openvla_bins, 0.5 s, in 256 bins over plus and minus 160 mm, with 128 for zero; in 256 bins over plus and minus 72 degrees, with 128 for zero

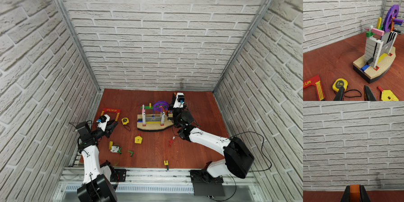R 146 -35 756, -3 -90 44, 100 0 6, 14. L -238 139 783, 63 -44 64, 76 52 -39, 28. Camera 915, 2 -62 -79

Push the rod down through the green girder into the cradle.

128 128 128 128 128 128 30 128 128 128 128 128 128 77
